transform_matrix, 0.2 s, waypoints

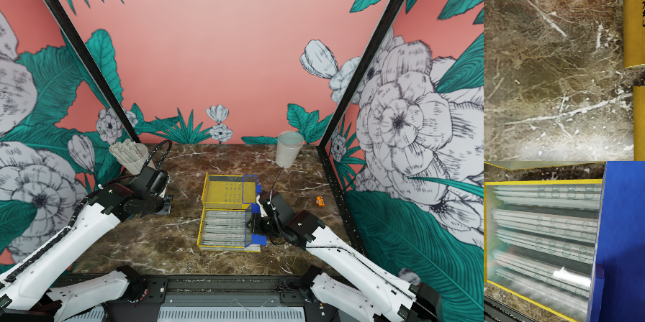R 181 -102 147, 26 52 -82, 3 -85 -53, 31. L 244 212 184, 40 -2 -91, -4 -100 0, 36. Camera -52 -61 799, 64 -1 -77, 0 -100 1
right matrix: 0.965 0.027 0.260 0.181 -0.116 -0.849 0.516 -0.102 0.235 -0.528 -0.816 0.147; gripper: 0.031
left matrix: 0.914 -0.042 0.404 0.244 -0.037 -0.999 -0.018 0.212 0.404 0.002 -0.915 0.184; gripper: 0.036

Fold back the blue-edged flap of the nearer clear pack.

right matrix: 0.937 -0.047 0.346 0.198 -0.098 -0.987 0.131 -0.048 0.335 -0.157 -0.929 0.152; gripper: 0.027
left matrix: 0.914 -0.041 0.404 0.244 -0.037 -0.999 -0.018 0.213 0.404 0.001 -0.915 0.184
